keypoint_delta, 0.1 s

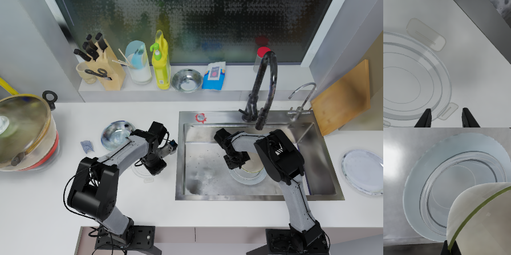R 206 1032 438, 30 95 9, 90 -32 31, 3. L -162 907 361, 1 100 -1, 67 -1 -75, 34. Camera 1167, -1 85 52, 100 2 0

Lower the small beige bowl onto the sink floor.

R499501501507498503499500500 L500500500503500497497500503
